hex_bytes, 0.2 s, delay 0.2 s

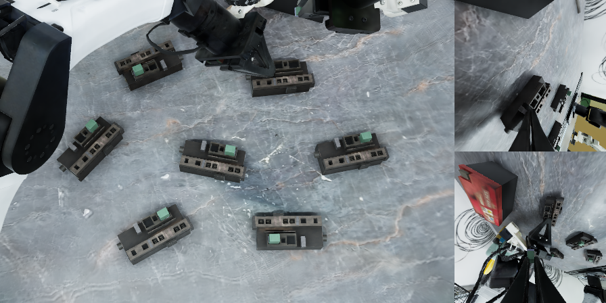R 106 533 407, -43 86 29, 4 34 -94, 10. L 64 666 399, 69 71 -14, 63 -68 -36, 0. Camera 701, 1 93 37, 100 -1 0

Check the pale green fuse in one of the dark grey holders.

87A85F90A77C818829F9B800800800800800800FFF
